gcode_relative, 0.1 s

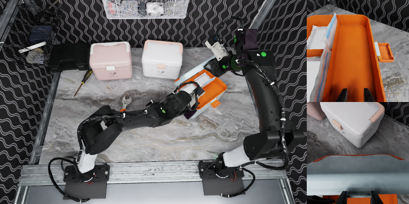R 382 -235 291, 53 37 -76, 56 -83 -1, 31. L 285 -199 140, 47 -74 -48, -84 -54 -1, 24. Camera -99 17 897, 46 -2 -89, -3 -100 1

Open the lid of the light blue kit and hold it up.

T1 G91 G1 X12.4 Y7.9 Z2.3 A-0.3 B0.7 C0.1 S27.2
T2 G91 G1 X0.0 Y0.0 Z0.0 A0.0 B0.0 C0.0 S23.5
